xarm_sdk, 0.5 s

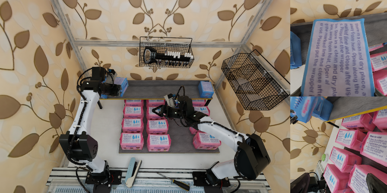R 316 -1 214, 34 85 -41, 34 -52 -79, 92. L 419 254 294, 61 -29 -74, -27 -95 15, 71. Camera -123 69 882, 64 1 -77, 1 -100 0
right.set_servo_cartesian([315.8, -1.3, 214.1, -117.6, -27.4, -8.2])
right.set_gripper_position(843)
left.set_servo_cartesian([419.2, 254.3, 293.6, 168.5, -41.3, -8.3])
left.set_gripper_position(653)

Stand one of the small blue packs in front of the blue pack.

right.set_servo_cartesian([373.5, 12.3, 240.3, -110.7, -12.8, -31.0])
right.set_gripper_position(850)
left.set_servo_cartesian([418.9, 200.4, 258.4, 161.2, -39.3, -9.2])
left.set_gripper_position(279)
